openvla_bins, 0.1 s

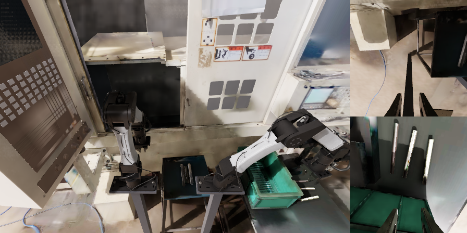R 645 296 816, 6 76 65, 25 62 -75, 33. L -189 199 980, 0 76 65, 100 -3 4, 26. Camera 890, 0 -78 -62

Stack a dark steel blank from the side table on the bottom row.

134 137 133 127 130 129 91 128 128 128 128 128 128 72
